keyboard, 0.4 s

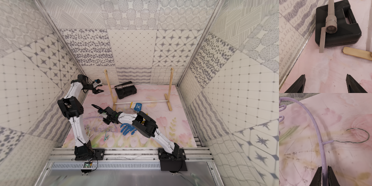R -326 763 312, -75 63 17, 33 13 94, 9. L -395 651 596, 66 62 44, 39 22 -90, 68. Camera 800, 0 77 63, 100 0 0

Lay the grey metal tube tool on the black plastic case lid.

R> d2 f9 x9
